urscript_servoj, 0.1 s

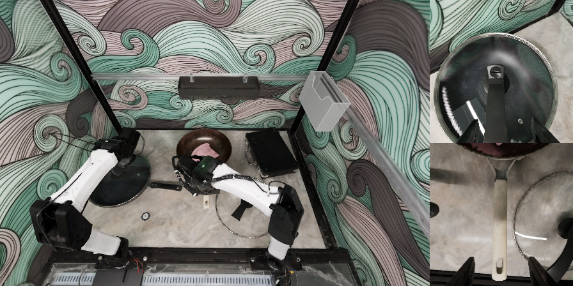R joints 57 100 91 -72 13 49, 225 -27 184, 29 1 -96, 10 -99 2, 59. L joints -9 85 78 -66 -35 -65, 319 353 219, 31 53 -79, 88 -48 3, 54. Camera -128 -71 880, 65 1 -76, 1 -100 -1
servoj([1.0005, 1.7457, 1.5964, -1.2513, 0.2250, 0.8616]) # right
rq_move(92) # right
servoj([-0.1577, 1.4873, 1.3606, -1.1583, -0.6025, -1.1411]) # left
rq_move(105) # left

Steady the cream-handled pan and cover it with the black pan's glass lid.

rq_move(90) # right
servoj([-0.1543, 1.5006, 1.3448, -1.1685, -0.6108, -1.1479]) # left
rq_move(103) # left
